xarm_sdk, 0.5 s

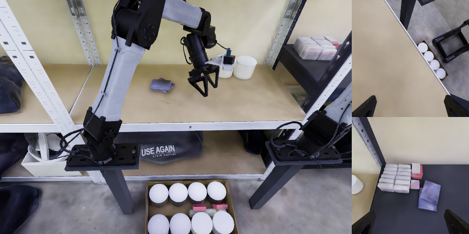R 274 -580 792, 84 0 -55, 1 -100 1, 95. L 226 -38 562, -46 -38 -80, -80 56 20, 94. Camera -316 121 974, 70 -5 -72, -4 -100 2
right.set_servo_cartesian([274.3, -580.4, 791.6, 179.4, -56.9, 0.8])
right.set_gripper_position(850)
left.set_servo_cartesian([226.1, -38.0, 562.2, 165.9, -34.2, -116.8])
left.set_gripper_position(842)

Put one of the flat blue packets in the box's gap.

right.set_servo_cartesian([274.4, -580.2, 791.8, 179.4, -57.0, 0.8])
left.set_servo_cartesian([320.8, 86.2, 565.9, 169.5, -43.7, -105.5])
left.set_gripper_position(846)
